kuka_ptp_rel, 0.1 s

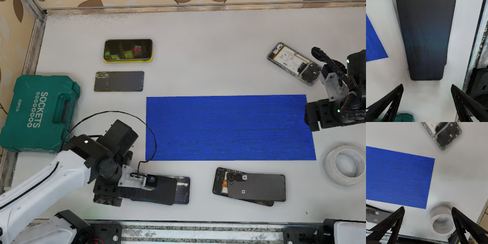R joints -3 84 62 -54 -3 -13, 300 -314 119, 24 4 -97, 18 -98 0, 92. L joints -32 73 37 -56 0 66, 143 219 44, -3 2 -100, -99 14 3, 93. Camera -1 -5 847, 36 7 -93, 2 -100 -6

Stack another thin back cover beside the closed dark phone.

R: GRIP(92.9)
L: PTP_REL {A1 -0.07, A2 0.04, A3 -0.01, A4 -0.06, A5 -0.18, A6 -0.16}
L: GRIP(92.7)
